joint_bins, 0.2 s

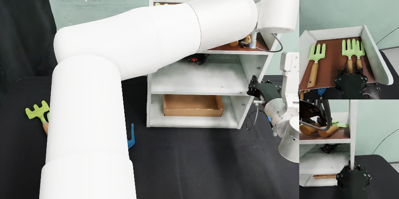R joints 11 13 -27 -111 24 33 -38, 553 -149 216, 98 -5 -21, -5 -100 0, 11. L joints -103 6 93 -75 -136 20 71, 604 -53 349, 77 -5 -63, -10 -99 -4, 21. Camera 0 197 719, 69 -5 -72, -4 -100 3

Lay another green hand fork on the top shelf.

128 128 128 128 128 128 128 0 128 128 128 129 128 128 128 0
